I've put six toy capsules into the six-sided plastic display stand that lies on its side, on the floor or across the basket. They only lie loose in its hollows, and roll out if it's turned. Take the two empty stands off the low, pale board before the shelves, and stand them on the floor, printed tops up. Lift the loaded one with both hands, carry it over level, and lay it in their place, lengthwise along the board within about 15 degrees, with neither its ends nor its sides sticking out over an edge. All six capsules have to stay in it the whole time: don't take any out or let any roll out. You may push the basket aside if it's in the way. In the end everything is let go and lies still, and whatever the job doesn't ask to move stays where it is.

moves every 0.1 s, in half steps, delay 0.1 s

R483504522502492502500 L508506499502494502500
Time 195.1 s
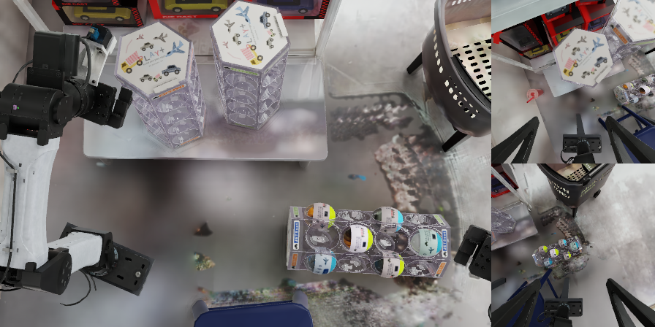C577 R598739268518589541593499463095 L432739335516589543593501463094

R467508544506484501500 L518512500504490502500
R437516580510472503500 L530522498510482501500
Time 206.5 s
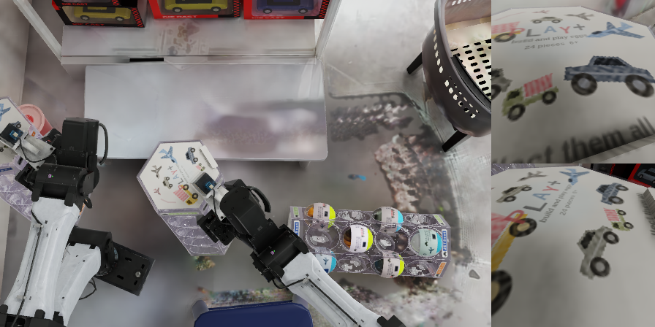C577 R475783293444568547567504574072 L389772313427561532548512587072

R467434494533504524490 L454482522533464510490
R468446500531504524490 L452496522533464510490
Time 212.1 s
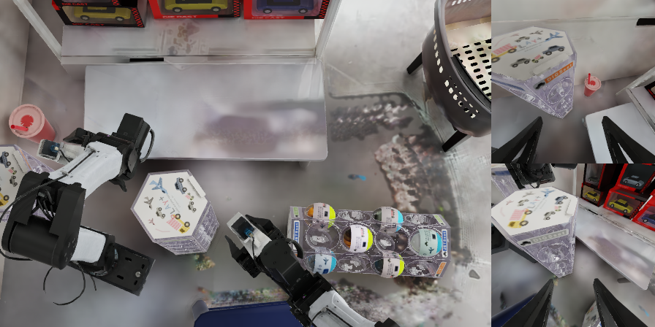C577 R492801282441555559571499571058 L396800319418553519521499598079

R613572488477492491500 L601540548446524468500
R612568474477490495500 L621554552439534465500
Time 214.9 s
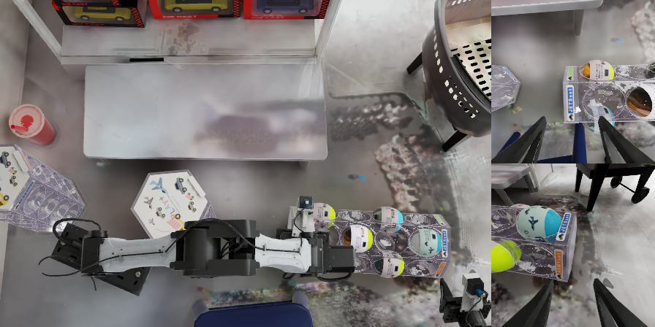C577 R623859258491554584599500510058 L527844282502593536600501492074

R462504501509502523500 L489528493497498504500
R460504501509502525500 L487528494497498504500
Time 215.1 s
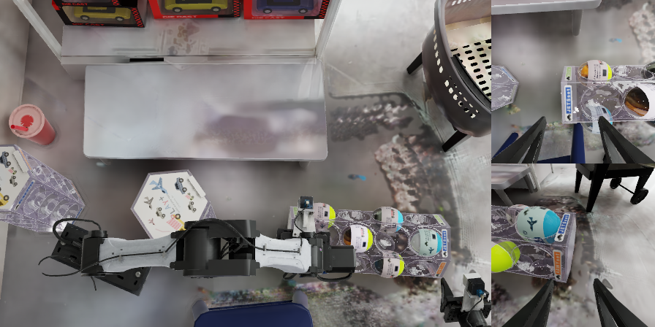C577 R624859258491554584599500510058 L528844282503593536600500492074

R456506499507502525500 L487528494495498505500
R462504499507500523500 L487526495497498504500
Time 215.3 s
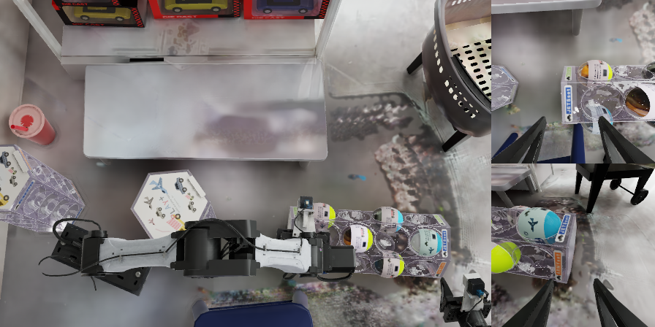C577 R623859258490552585599501510058 L528844282503593536600500493074

R472502499504500518500 L491520495497498504500
R486498500503500510500 L495510495
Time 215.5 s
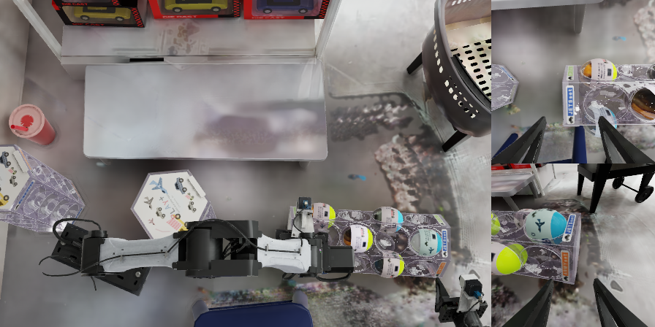C577 R620860258488550585599507510058 L527846281501594535600501493074

R496500500 L500502496
L502496498
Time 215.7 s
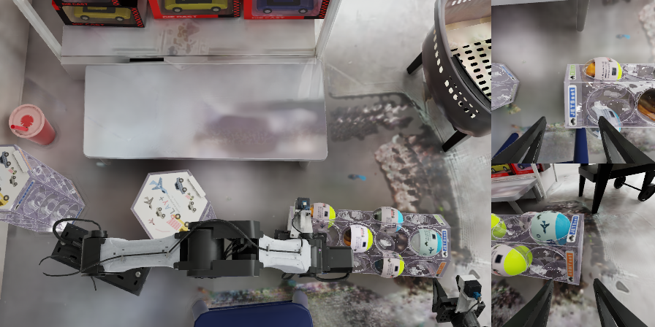C577 R618859258486549586599510510058 L526848281500594535600502494074

L502496498
hold
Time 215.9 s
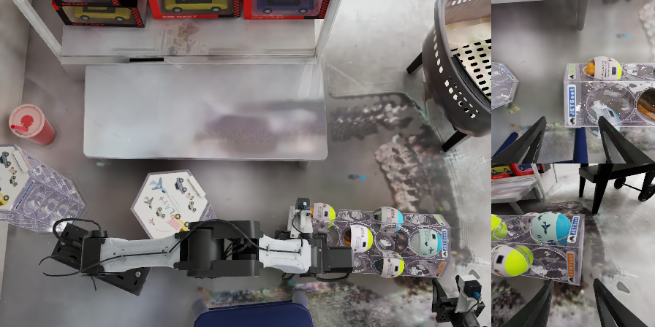C577 R618859258486549586599510510058 L526848281501594534600502494074

hold
hold
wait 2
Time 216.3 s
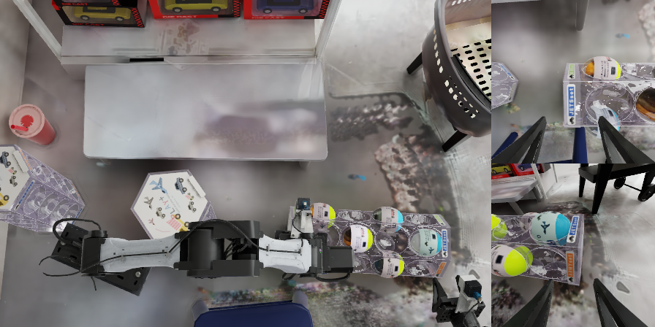C577 R618859258486549586599510510058 L526847281501594534600502494074

hold
hold
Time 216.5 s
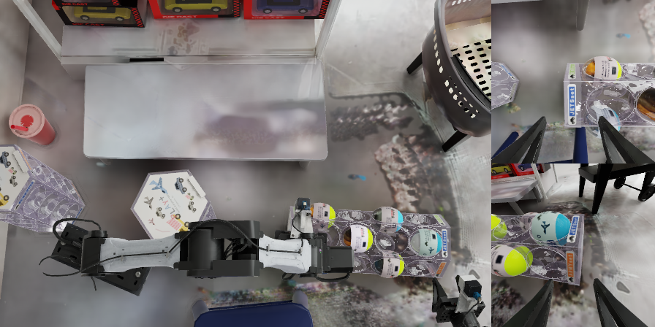C577 R618859258486549586599510510058 L526847281500594534600502494074

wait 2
R498510516 L503516508
R496518531 L506532513
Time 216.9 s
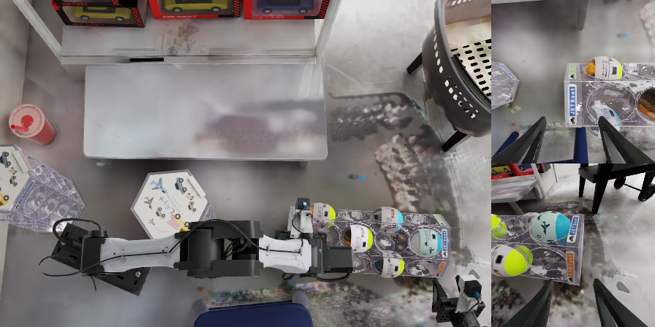C577 R618859258486549586599510510058 L526847281500594534600502494074

R497518529 L505534511
R496516533 L502540516
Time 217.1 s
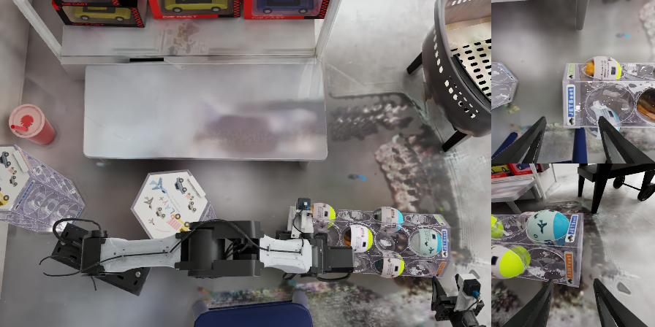C577 R618861260486549586599510510058 L527849281500594534600502494074

R504512530 L502538516
R505510524 L506530513
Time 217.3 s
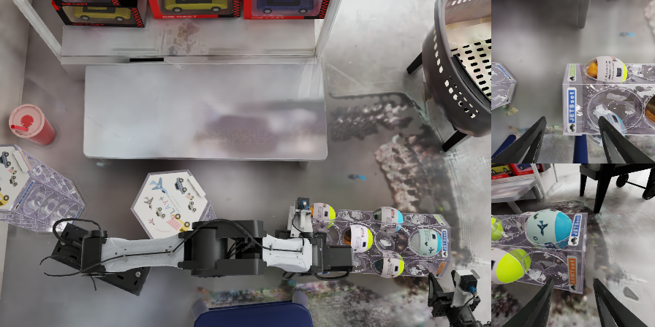C577 R617862262485548586599511510058 L526851282499594534600503495074

R505510524 L506528513
R505510522 L505526511
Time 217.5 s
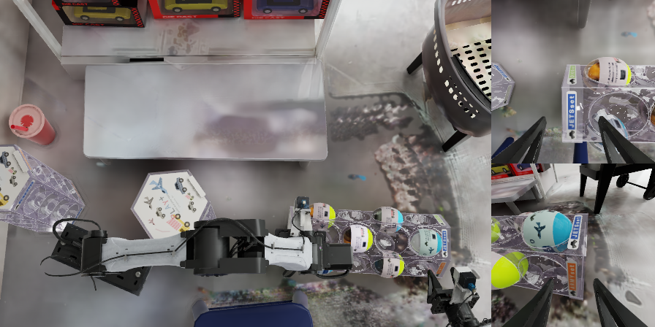C577 R617863263485548587599511510058 L526853283499594534600503495074

R505512522 L505526511
R504510516 L503522510
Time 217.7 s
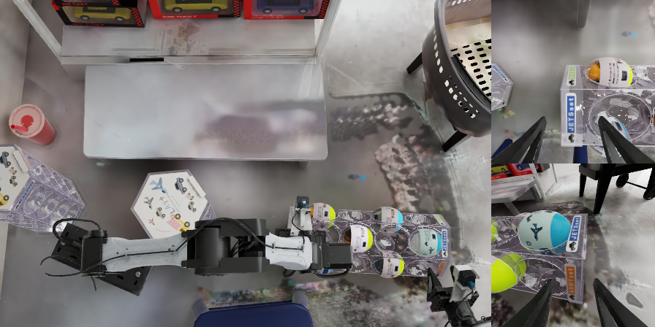C577 R617864265486548587599511510058 L527854283500594534600502495074

R504510516 L501522510
R504508518 L503524512
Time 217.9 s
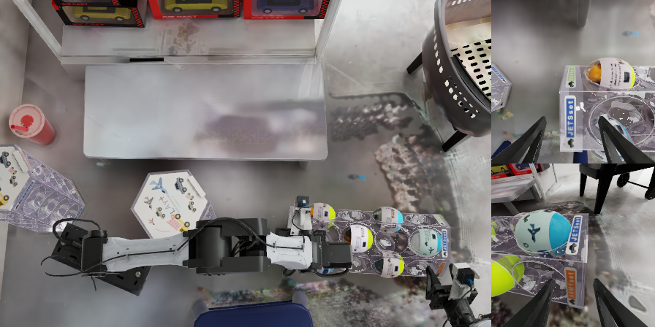C577 R617864266486548587599512510058 L527855283500594534600502495074

R502510520 L501528512
R500508518 L501524512
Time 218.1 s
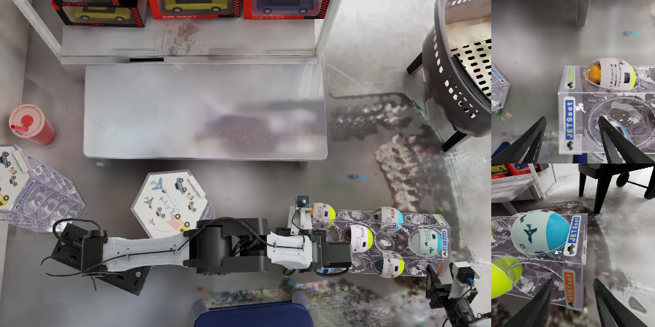C577 R617865266486548587599512510058 L527856284500594534600502495074

R503506512 L499518508
R505504507 L503512506
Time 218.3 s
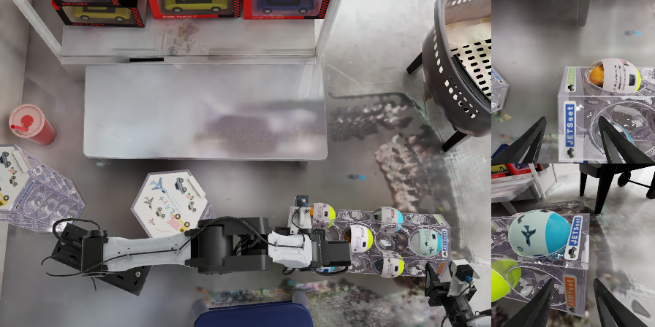C577 R616865267485548587599512510058 L527857284500594534600502495074

R505504505 L503510506
R503504506 L503510506
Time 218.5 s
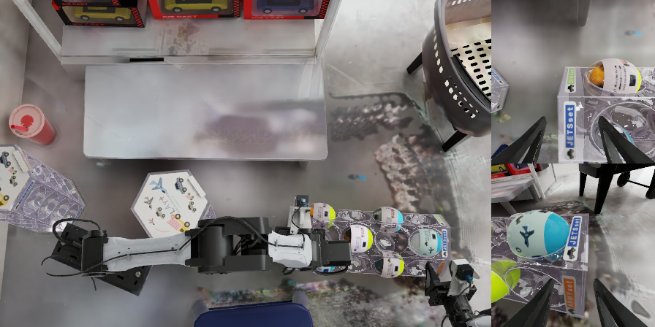C577 R617865268486548587599512510058 L527858284500594534600502495074

R503504506 L501512506
R502502504 L501510506
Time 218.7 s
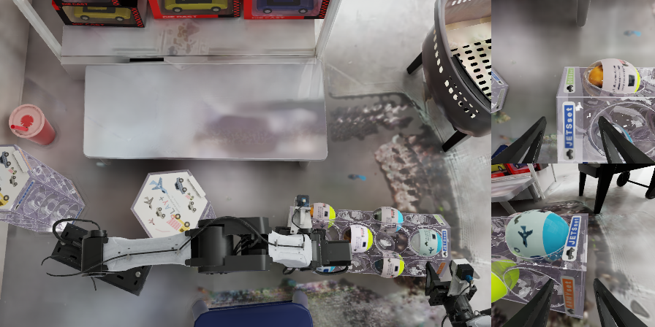C577 R617865268486548586599511510058 L527858284500594534600502495074

R500502502498500498492 L498508504500502500492
R502500500498500498492 L500504502500500500492
